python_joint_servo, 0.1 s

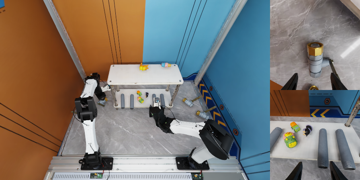R joints 46 89 41 18 39 20, 355 -86 141, 92 5 -39, 6 -100 1, 51. L joints 6 135 125 -72 2 60, 486 353 83, 13 -2 -99, -80 -59 -9, 59. Camera -124 53 893, 65 1 -76, 0 -100 -1
right.servo_j([0.810, 1.553, 0.721, 0.316, 0.675, 0.340])
right.gripper.move(0.051)
left.servo_j([0.113, 2.360, 2.176, -1.264, 0.030, 1.043])
left.gripper.move(0.059)

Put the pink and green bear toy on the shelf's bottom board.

right.servo_j([0.832, 1.567, 0.684, 0.355, 0.789, 0.390])
right.gripper.move(0.050)
